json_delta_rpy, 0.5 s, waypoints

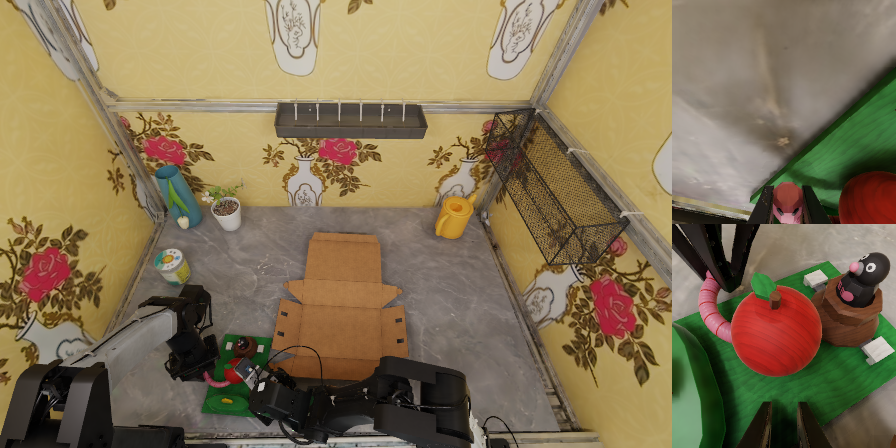R 152 159 19, 45 65 -61, 83 -56 1, 16. L 171 276 37, -18 -8 -98, 45 -89 -1, 15. Camera -68 -16 845, 66 -2 -75, -2 -100 1

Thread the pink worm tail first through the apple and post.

{"right": {"position": {"x": -1.9, "y": -3.8, "z": -5.8}, "rotation": {"roll": -1.4, "pitch": 0.5, "yaw": 0.4}, "grip": 0.17}, "left": {"position": {"x": -8.1, "y": -4.9, "z": -1.6}, "rotation": {"roll": -0.2, "pitch": -0.3, "yaw": 14.0}, "grip": 0.00}}
